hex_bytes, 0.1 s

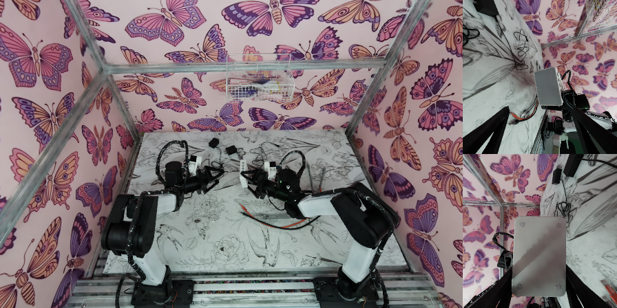R 46 747 480, -84 20 51, 21 98 -5, 67. L -60 743 488, 88 21 43, 28 -95 -12, 92. Camera 886, -1 77 63, 100 1 0

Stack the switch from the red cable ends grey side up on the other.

80C84280B7D480A814B837E87A98488007D077E000
